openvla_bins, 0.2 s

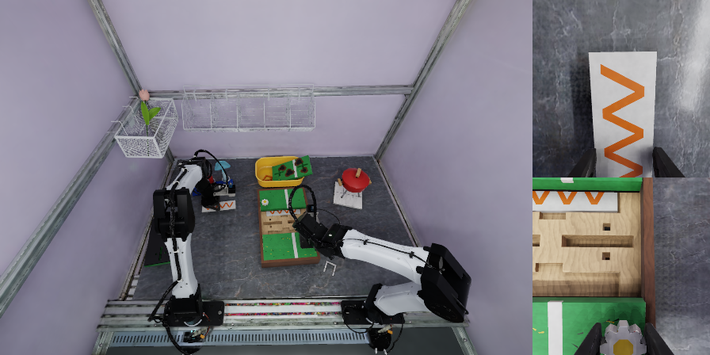R 166 221 843, -3 12 99, 100 -5 3, 30. L -218 121 982, 26 63 73, 12 73 -67, 44. Camera 877, -1 -64 -77

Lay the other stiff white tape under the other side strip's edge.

128 131 122 139 128 130 75 140 119 116 131 124 124 103
